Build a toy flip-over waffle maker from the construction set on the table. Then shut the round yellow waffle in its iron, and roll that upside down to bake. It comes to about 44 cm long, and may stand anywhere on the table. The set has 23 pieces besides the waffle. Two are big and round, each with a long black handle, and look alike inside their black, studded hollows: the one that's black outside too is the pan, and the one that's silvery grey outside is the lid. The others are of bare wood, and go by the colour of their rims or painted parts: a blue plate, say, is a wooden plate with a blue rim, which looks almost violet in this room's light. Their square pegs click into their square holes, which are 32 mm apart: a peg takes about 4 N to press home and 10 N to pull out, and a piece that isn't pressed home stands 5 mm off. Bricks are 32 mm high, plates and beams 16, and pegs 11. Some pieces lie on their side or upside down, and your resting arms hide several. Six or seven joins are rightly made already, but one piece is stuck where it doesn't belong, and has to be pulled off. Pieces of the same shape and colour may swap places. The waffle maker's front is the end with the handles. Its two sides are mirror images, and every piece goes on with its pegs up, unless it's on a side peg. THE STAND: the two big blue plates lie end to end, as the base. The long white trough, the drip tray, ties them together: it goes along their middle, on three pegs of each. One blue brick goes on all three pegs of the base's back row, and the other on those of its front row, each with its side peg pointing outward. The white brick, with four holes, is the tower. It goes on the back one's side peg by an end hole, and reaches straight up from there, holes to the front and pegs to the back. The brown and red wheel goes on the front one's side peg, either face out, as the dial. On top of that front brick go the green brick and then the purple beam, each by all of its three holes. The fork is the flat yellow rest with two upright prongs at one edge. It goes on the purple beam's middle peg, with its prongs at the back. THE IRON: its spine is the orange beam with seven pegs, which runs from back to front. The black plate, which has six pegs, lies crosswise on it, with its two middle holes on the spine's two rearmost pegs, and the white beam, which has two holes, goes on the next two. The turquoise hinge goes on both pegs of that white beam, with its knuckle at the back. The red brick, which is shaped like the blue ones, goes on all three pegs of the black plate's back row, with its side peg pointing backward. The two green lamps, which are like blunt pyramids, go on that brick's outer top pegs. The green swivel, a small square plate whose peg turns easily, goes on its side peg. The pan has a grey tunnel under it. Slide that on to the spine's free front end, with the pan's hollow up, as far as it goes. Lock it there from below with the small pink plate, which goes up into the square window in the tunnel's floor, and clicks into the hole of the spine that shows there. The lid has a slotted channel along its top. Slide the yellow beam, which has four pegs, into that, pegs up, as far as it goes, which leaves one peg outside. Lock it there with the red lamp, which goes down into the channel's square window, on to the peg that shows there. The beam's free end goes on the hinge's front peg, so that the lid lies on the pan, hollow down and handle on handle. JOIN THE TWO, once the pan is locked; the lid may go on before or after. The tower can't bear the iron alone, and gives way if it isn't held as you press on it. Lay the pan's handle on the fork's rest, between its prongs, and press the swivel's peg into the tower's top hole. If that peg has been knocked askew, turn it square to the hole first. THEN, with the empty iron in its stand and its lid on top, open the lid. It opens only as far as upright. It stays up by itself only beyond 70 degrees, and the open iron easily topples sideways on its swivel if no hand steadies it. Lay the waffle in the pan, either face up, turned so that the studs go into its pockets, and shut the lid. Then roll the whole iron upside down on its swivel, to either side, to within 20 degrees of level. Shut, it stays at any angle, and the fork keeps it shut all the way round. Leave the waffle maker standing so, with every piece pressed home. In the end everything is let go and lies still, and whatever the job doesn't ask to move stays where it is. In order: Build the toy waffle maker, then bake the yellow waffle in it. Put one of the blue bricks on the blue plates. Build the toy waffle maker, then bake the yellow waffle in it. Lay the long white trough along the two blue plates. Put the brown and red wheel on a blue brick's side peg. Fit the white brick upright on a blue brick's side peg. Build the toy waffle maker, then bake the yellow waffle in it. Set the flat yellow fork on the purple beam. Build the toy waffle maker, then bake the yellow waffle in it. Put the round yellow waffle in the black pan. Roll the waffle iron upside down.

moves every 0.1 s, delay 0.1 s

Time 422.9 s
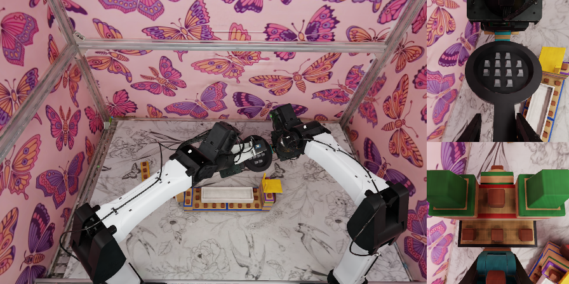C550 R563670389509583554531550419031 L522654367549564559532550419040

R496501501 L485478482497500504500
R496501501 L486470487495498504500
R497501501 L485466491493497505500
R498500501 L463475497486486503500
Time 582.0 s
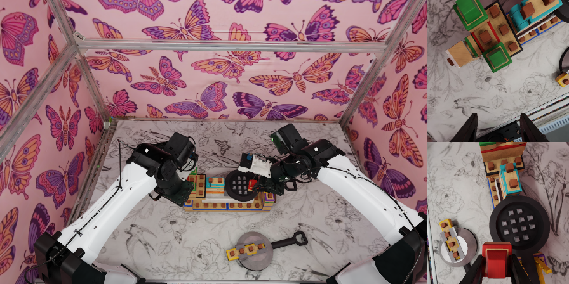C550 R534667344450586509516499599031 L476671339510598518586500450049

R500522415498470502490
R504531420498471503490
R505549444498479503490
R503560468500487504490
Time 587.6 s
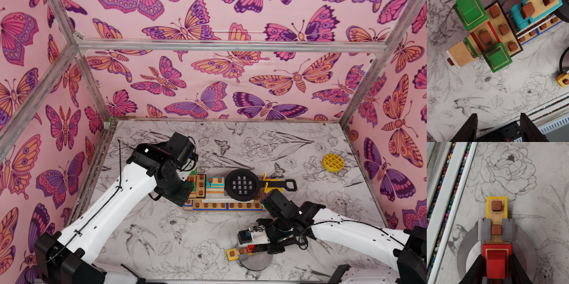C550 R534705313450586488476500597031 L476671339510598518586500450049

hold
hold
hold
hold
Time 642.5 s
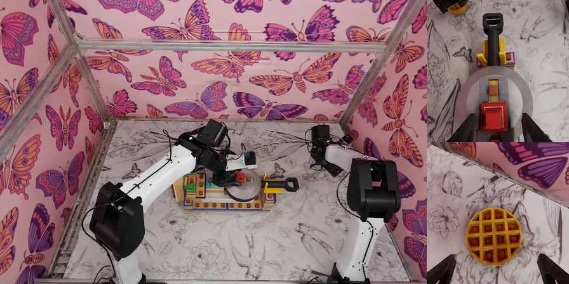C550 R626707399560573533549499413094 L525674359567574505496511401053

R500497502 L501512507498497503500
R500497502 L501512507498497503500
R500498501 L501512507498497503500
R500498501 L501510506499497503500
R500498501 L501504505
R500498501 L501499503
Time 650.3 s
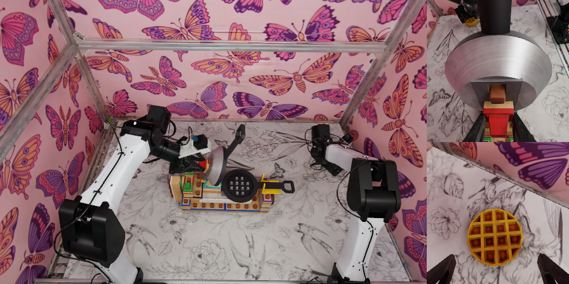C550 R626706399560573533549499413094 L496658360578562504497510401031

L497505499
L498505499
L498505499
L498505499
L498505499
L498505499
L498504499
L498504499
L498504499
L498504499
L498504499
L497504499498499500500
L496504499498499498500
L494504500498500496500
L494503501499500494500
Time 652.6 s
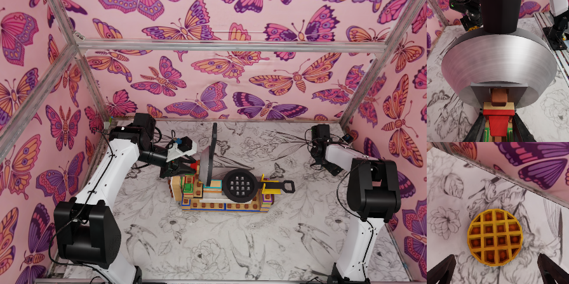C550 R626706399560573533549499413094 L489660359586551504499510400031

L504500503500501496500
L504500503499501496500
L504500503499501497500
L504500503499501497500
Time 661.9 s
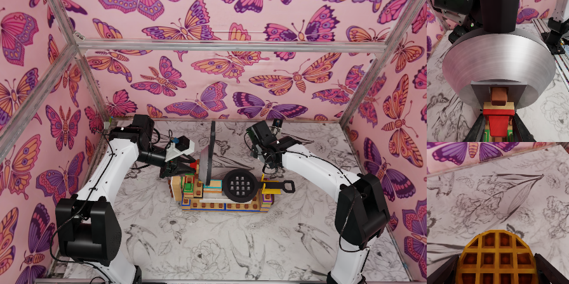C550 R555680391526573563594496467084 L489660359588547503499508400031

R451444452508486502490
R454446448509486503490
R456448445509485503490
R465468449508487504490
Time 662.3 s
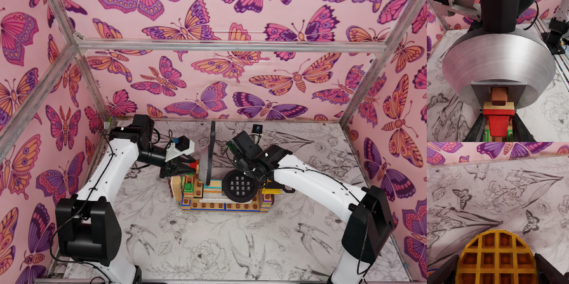C550 R536671375512572569599496486084 L489660359588547503499508400031

R473488453507489503490
R490512471505495503490
R497522488506499504490
R499515501507502506490
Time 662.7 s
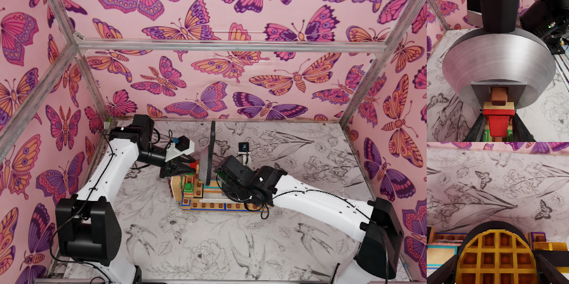C550 R527676360504572569600494501084 L489660359588547503499508400031

R496503506509502508490
R493487508509502509490
R495486505507502507490
R497485503505501505490
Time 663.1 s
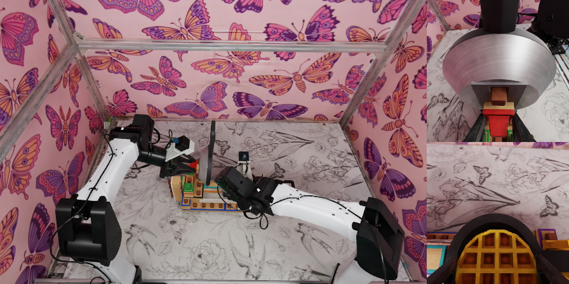C550 R527682360503570572600496500084 L489660359588547503499509400031

R499485502504501504490
R499485502504501504490
R499485502504501504490
R499485501504501504490
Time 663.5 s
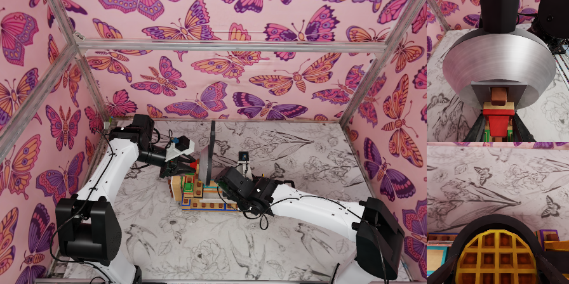C550 R527682361502569572600497500084 L489660359588547503499509400031

R499485501504501504490
R499485501503501503490
R500485501503501503490
R500485501503501503490
R500485501503501503490
R500485501503501503490
R500485501503501503490
R500485501503501503490
R500485501503501503490
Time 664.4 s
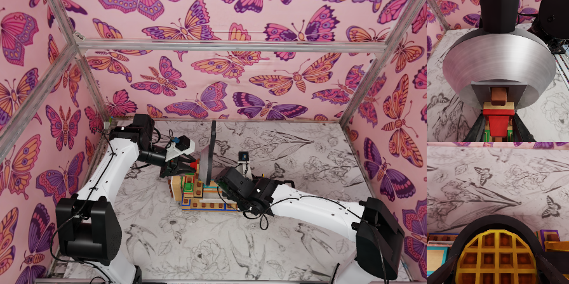C550 R527682361502569572600497500084 L490660359588548503499508400031

R499487502503501503490
R499490502503501502490
R499494503
R499496502
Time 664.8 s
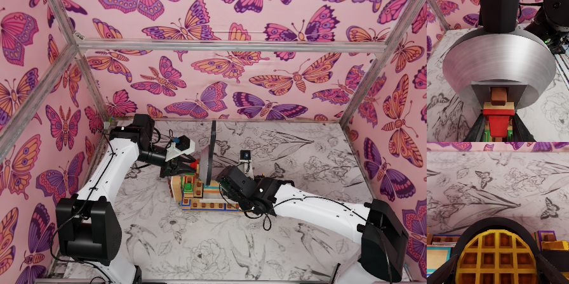C550 R527680361501568573600499499084 L490660359588548503499509400031

R499496502
R499496502
R498496502
R498496502
R498496502
R498499504
R498502506500501501490
R498504505
R497507504
R497509504
R497511503
R497514502
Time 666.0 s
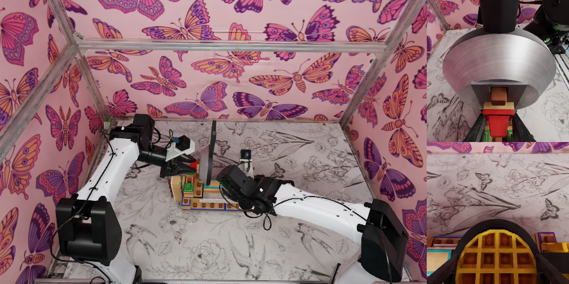C550 R527679361501567574600500499084 L490660359588548503499509400031

R498517501
R499520501
R500521501
R499520501
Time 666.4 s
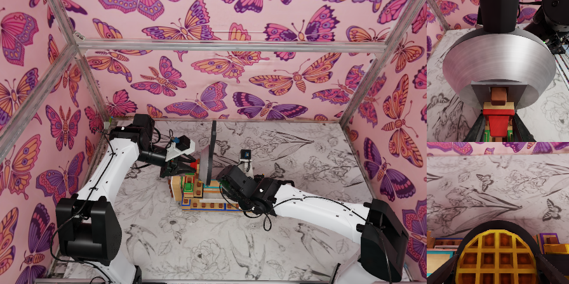C550 R527680362500567574600501499084 L490660359588548503499509400031

R499520501
R499519500
R500518500498500498490
R500518500498500498490
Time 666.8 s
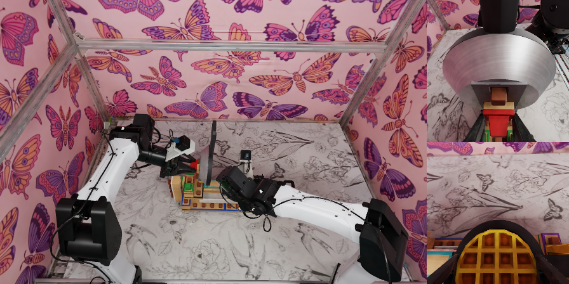C550 R527681362500567575600502499084 L490660359588548503499509400031

R500517500498500498490
R500517500498500498490
R500516500498500498490
R500516500498500497490
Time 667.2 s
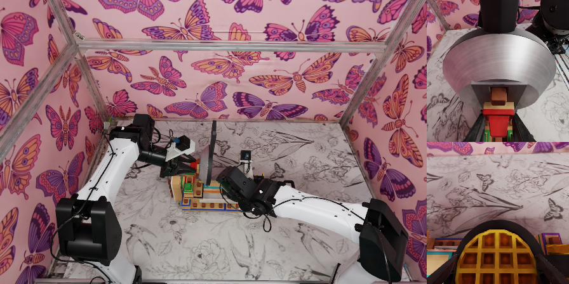C550 R527681362500566575600502498084 L490660359588548503499509400031

R500517500498500497490
R500516500498500497490
R501516500498500497490
R501516500498500497490
R500516500498500497490
R500516500498500497490
R500516500498500497490
R501516500498500497490
R501516500498500498490
R501514500
R500511500
R500509500
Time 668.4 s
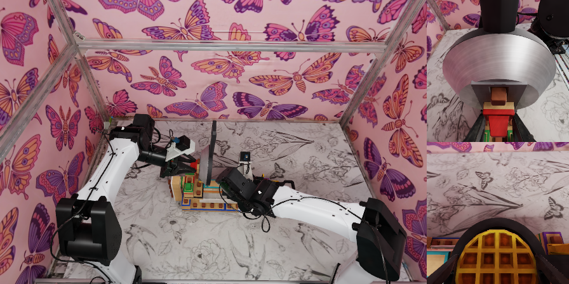C550 R527682362500567574600501498084 L490660359588548503499509400031

R500510500
R500510500
R500510500
R500510500
R500510500
R500509500
R500506500
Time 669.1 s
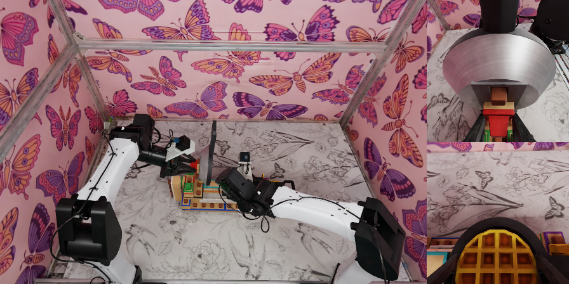C550 R527684362501567574600501498084 L490660359588548503499509400031

R500502500
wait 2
R500497499
R500494499
R500490499
R500486499
R500483499
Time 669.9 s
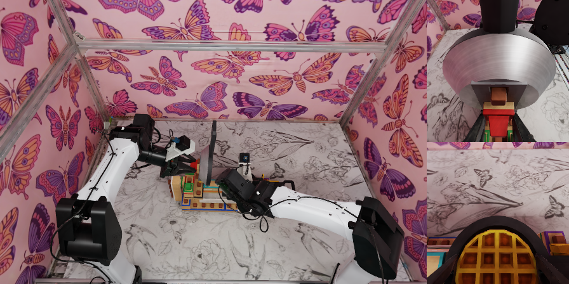C550 R527685362502568574600500498084 L490660359588548503499509400031

R499479500
R499481500
R499484500
R499487499
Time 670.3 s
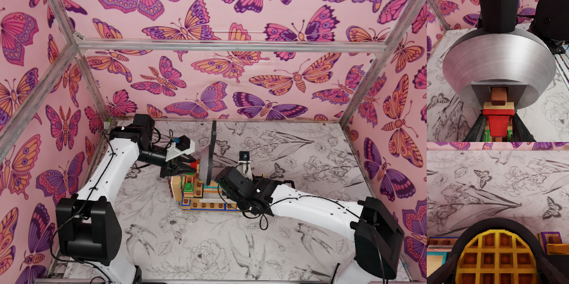C550 R527683362502568573600499498084 L490660359588548503499509400031

R499487500
R499487500
R498486500
R498486500
R498486500
R498486500
R498486500
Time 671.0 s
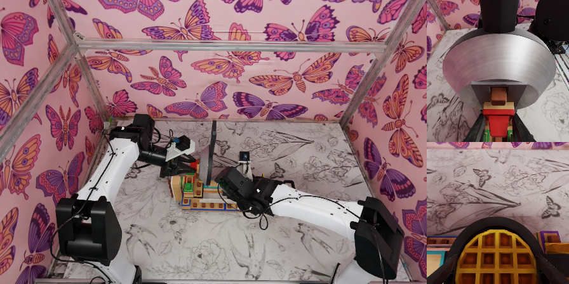C550 R527683362503568573600498498084 L490660359588548503499509400031

R498488500
R499489500
R499489500
R499489500
R499489500
R499489500
R499490500
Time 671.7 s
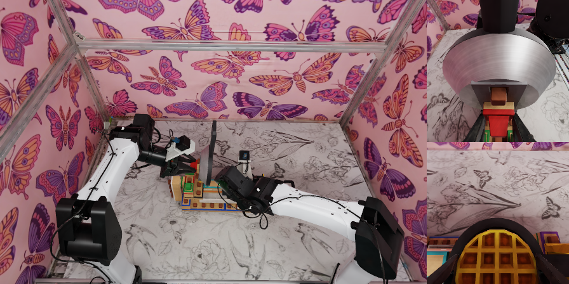C550 R527682362502568573600498498084 L490660359588548503499509400031

R499492500
R499496500
hold
hold
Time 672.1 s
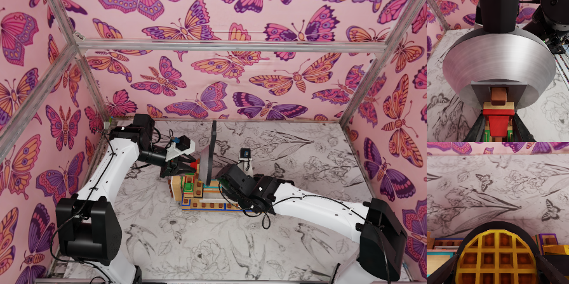C550 R527679362501567574600500498084 L490660359588548503499509400031

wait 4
R500503500499494499490
R500504501499488499490
R500507501499489499490
R499510499500492499490
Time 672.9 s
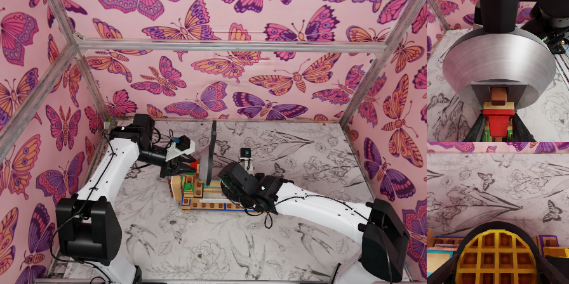C550 R527679362498568573600500503084 L490660359588548503499509400031

R495511499500495499490
R496513498500496499490
R497513498
R499515498
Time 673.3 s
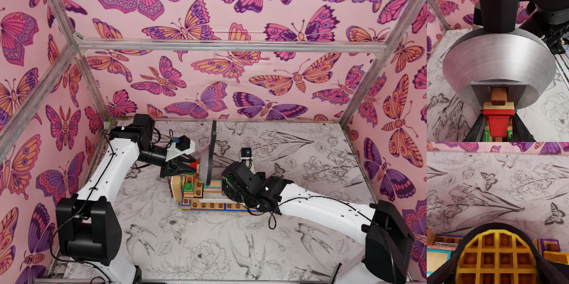C550 R527680363495568573600501506084 L490660359588548503499509400031

R499515498
R499515498
R499514499
R499514499
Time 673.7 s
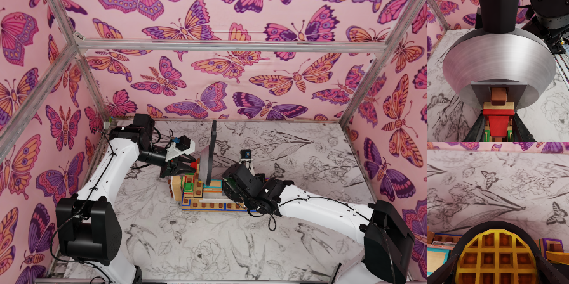C550 R527682363494568573600501507084 L490660359588548503499509400031

R499513499
R500513498
R500513498
R500513498
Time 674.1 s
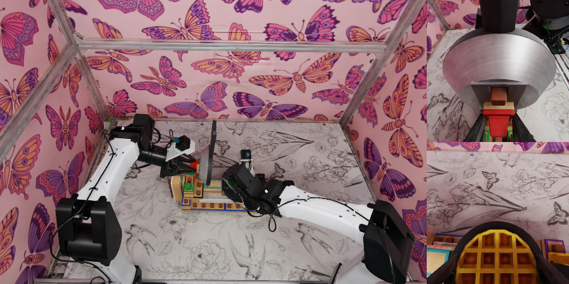C550 R527682363494568573600502507084 L490660359588548503499509400031

R500512498
R500512498
R500512498
R500512498
R500512498
R500511498
R500510498
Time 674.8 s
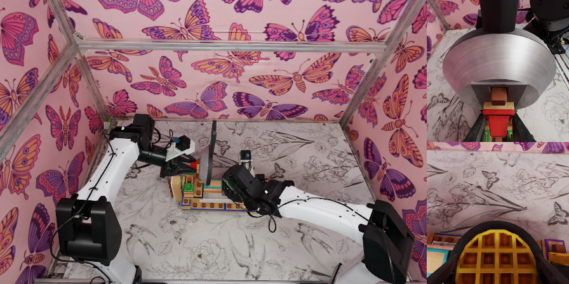C550 R527682363493567574600501508084 L490660359588548503499509400031

R500510498
R501510497
R501510497
R501510497
R501510497
R501510497
R501510497
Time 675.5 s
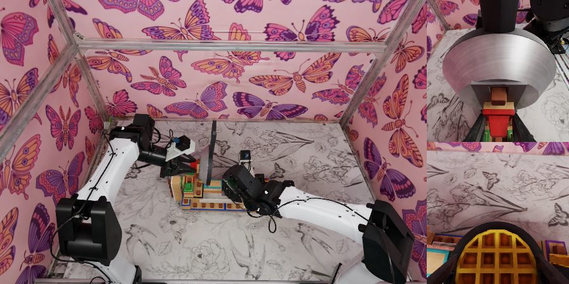C550 R527682363493567574600501508084 L490660359588548503499509400031

R501510497
R501510497497500498490
R501506497497500498490
R501503497497500498490
R501499497497500498490
R501495497497500498490
R501492497
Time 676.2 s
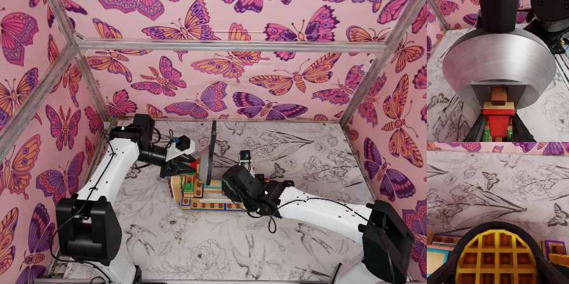C550 R527682363494567574600500508084 L490660359588548503499509400031

R500488498
R499487500
R498488501
R497489502
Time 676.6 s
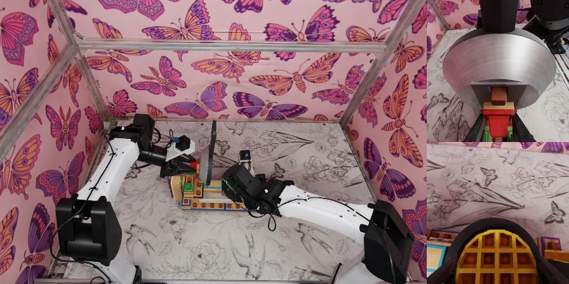C550 R528682362495569572600498509084 L490660359588548503499509400031

R497489502
R497489502502501503490
R496488502502501503490
R496488502502501503490
R496488503502501503490
R496488503502500503490
R496488502502500503490
R496488502502500503490
R497488503502501502490
R497488503502501502490
R497488503502501502490
R496488503502500502490
R497488503502501502490
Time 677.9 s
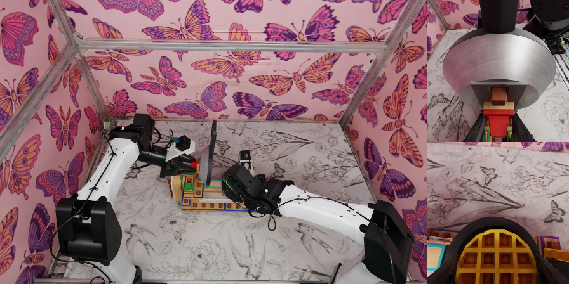C550 R528682362495570572600498509084 L490660359588548503499509400031

R497490502
R498491502
R498491502
R498491502
R498491502
R498492502
R498492502
R498492502
R498492502
R498493501502506502490
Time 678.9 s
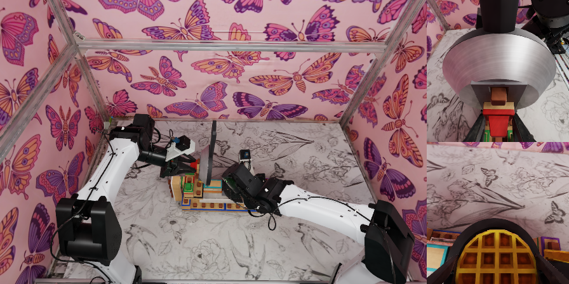C550 R528681362495569572600498509084 L490660359588548503499509400031

R499495501502512502490
R501499500502517502490
R505502500502520501490
R509504500502516500490
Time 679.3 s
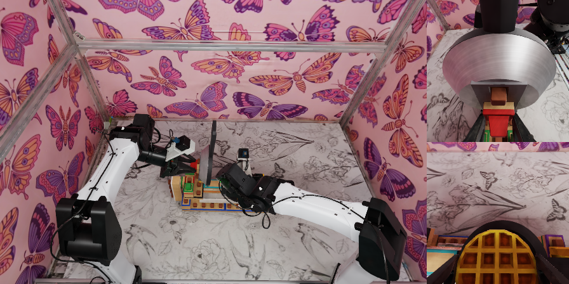C550 R525680362499569573600502500084 L490660359588548503499509400031

R510504500502511499490
R510504500502507499490
R508505501502505498490
R506507501501503498490
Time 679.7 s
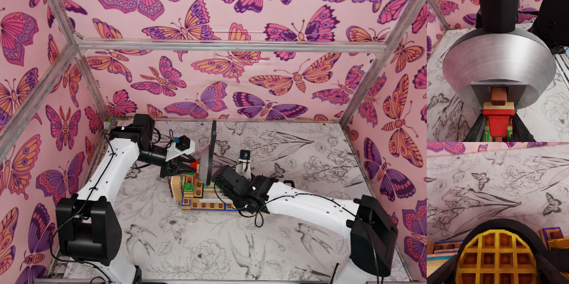C550 R526681362505568573599503490084 L490660359588548503499509400031

R506509500501502497490
R506510500501502497490
R506511500501502497490
R506510500501502497490
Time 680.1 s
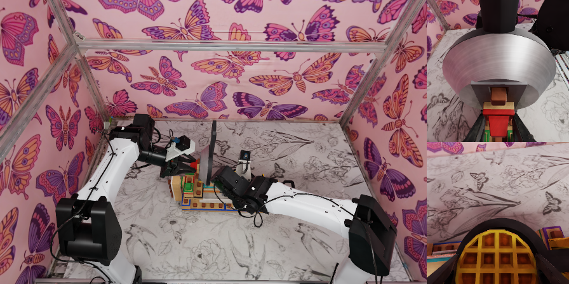C550 R526682362506568573599503489084 L490660359588548503499509400031

R505511500
R505511499
R505511499
R505511498
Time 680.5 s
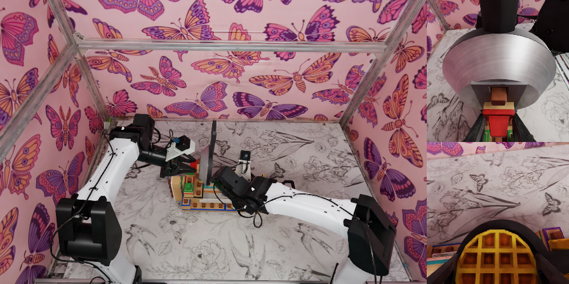C550 R526682362506567574599503488084 L490660359588548503499509400031

R505511498
R505511498
R505511498
R505511498
R505511498
R505511499
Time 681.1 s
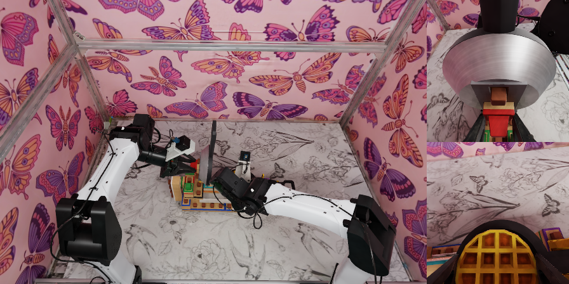C550 R526682362507566575599503488084 L490660359588548503499509400031

R505511498497500498490
R504511498497500498490
R504511498497499498490
R504508498496499499490
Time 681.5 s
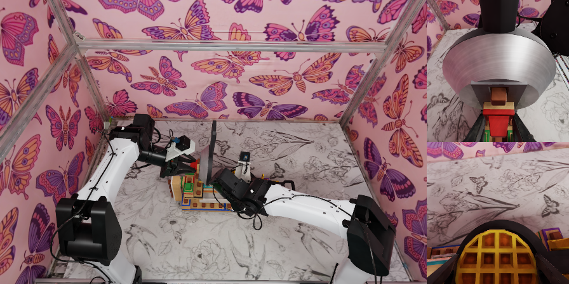C550 R526682362507565576599503488084 L490660359588548503499509400031

R504504498496499499490
R504500498496499499490
R504497497496499499490
R504493498496499499490
R504489498496499499490
R503489498497500499490
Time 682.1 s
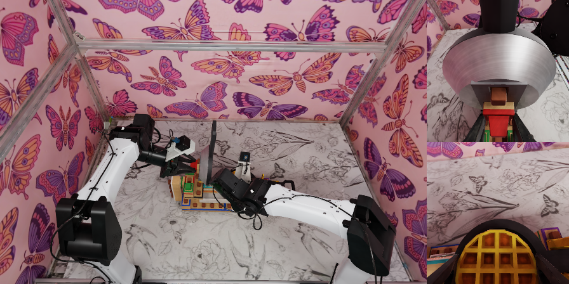C550 R526682362508566575599502488084 L490660359588548503499508400031

R501488500
R500488501
R499489502
R499489503
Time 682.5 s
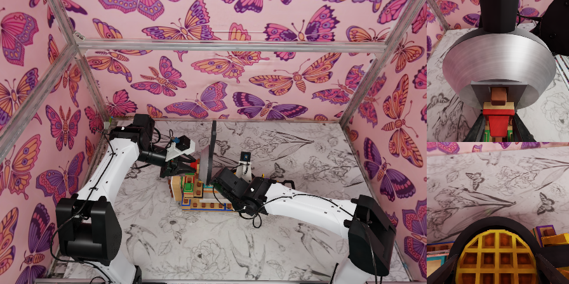C550 R528682361510567573599499488084 L490660359588548503499509400031

R498489503
R498489503
R498489503
R498489503
R498489503
R498489503
R498489503
R498489503
R498490503
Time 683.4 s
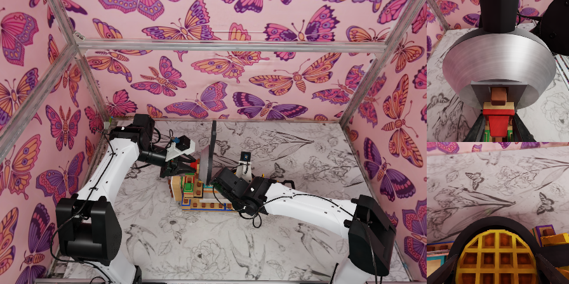C550 R527682361510567573599499488084 L490660359588548503499509400031

R499492502
R500495501
R500496500
R500496500
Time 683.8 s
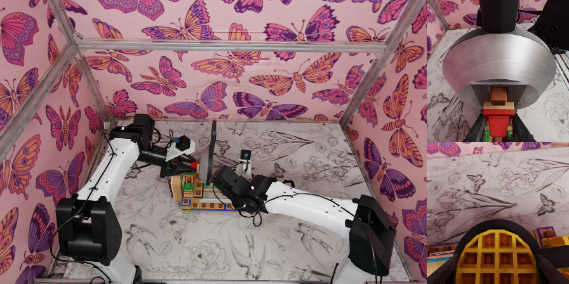C550 R527681362509567573599500487084 L490660359588548503499509400031

R500496500
R500496500
R500496500
R500496500
R500496500
R500497500
R500497500
R500497500
R500499500500496501490
R500502501501491500490
R500503501501489500490
